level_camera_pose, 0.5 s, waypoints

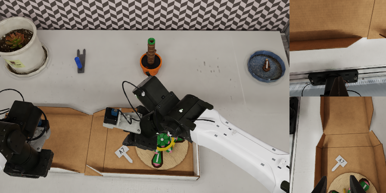R -48 688 235, -61 79 0, 8 6 100, 35. L -280 727 151, 3 100 -7, 99 -3 -10, 0. Camera 851, 0 89 46, 100 0 0
R488672309439579500508506600035 L430682288503600493599497490000

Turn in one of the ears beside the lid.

R490661309431572503506501600034 L443684289500600499600500496000
